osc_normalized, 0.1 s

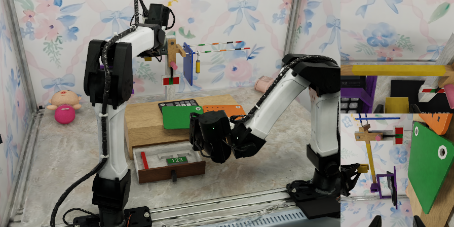R 194 38 183, 99 10 -5, -5 1 -100, 32. L 469 129 321, 89 1 -45, 1 -100 0, 24. Camera -658 297 701, 85 -19 -49, -21 -98 0

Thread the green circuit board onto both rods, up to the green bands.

[-0.003, 0.002, 0.001, 0.000, 0.000, 0.000, 0.30, -0.002, -0.001, -0.004, -0.003, 0.000, 0.005, 1.00]
